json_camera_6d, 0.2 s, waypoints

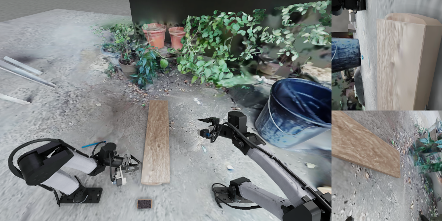R 186 81 698, -73 -14 67, 1 -98 -19, 56. L -159 316 736, 93 29 21, -36 66 66, 67. Camera 823, 2 -67 -74
{"right": {"position": [0.186, 0.081, 0.698], "rotation": [-0.687, 0.129, -0.715, 0.013, -0.982, -0.190], "gripper": 0.056}, "left": {"position": [-0.159, 0.316, 0.736], "rotation": [-0.057, 0.693, -0.719, -0.356, 0.658, 0.663], "gripper": 0.067}}

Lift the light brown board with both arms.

{"right": {"position": [0.160, 0.116, 0.696], "rotation": [-0.591, 0.261, -0.763, -0.100, -0.963, -0.251], "gripper": 0.057}, "left": {"position": [-0.159, 0.316, 0.736], "rotation": [-0.059, 0.692, -0.719, -0.356, 0.659, 0.663], "gripper": 0.066}}
